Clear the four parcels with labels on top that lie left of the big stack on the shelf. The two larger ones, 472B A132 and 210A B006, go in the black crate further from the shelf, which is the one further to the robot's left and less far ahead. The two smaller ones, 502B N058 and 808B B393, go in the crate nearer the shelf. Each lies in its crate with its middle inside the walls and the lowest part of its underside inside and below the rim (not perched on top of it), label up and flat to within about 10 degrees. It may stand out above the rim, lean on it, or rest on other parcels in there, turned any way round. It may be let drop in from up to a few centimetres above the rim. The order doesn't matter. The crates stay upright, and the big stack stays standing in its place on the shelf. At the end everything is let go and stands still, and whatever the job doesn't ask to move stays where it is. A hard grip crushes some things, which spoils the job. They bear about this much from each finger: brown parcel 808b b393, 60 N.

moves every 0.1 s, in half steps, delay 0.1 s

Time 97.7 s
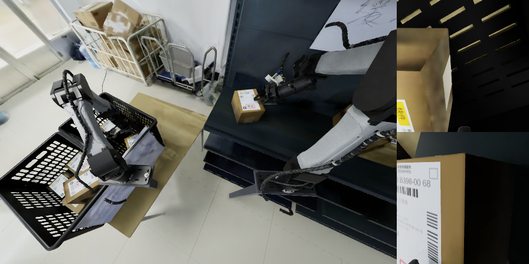C562 R570623356439577518579560509064 L379696362504600498446504584000

R494494506503496503500 L512370487
R496496507 L519358487
R499498504 L526346483
L532342477495500496500
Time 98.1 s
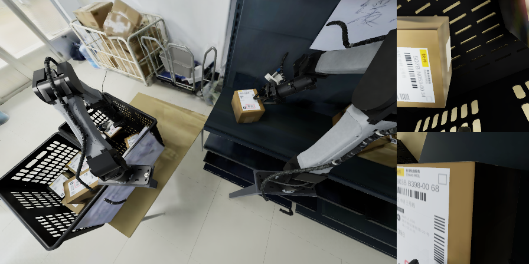C562 R569622357438576519578561511064 L380676363504600499447503584000

L537348461493498496500
L543356451491498495500
L542386446489498495500
L540410447489498495500
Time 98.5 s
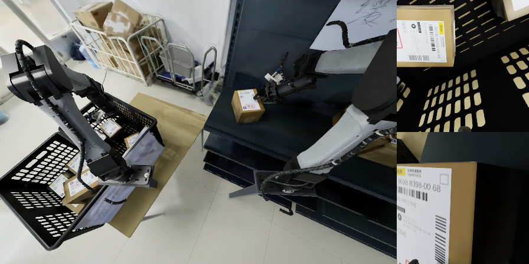C562 R569622357438576518578561512064 L384654361503600500447502585000

L530448457491498495500
L522474463491498495500
L515488473493498496500
L513490479
